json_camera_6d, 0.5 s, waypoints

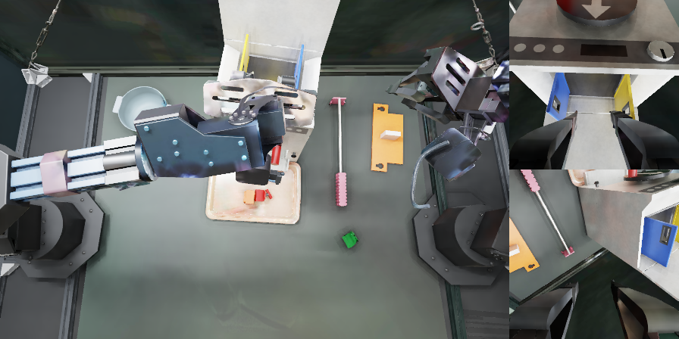R 231 -117 458, -40 -19 90, -81 -38 -44, 35. L 18 -143 471, 10 -52 85, -99 -12 5, 36. Camera 703, -1 -22 -98
{"right": {"position": [0.231, -0.117, 0.458], "rotation": [-0.423, 0.906, 0.002, -0.814, -0.379, -0.439], "gripper": 0.035}, "left": {"position": [0.018, -0.143, 0.471], "rotation": [-0.074, 0.849, 0.524, -0.992, -0.117, 0.051], "gripper": 0.036}}

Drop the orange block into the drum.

{"right": {"position": [0.231, -0.117, 0.459], "rotation": [-0.429, 0.903, -0.001, -0.811, -0.385, -0.441], "gripper": 0.036}, "left": {"position": [-0.007, -0.031, 0.480], "rotation": [0.342, 0.934, 0.103, -0.895, 0.290, 0.339], "gripper": 0.042}}
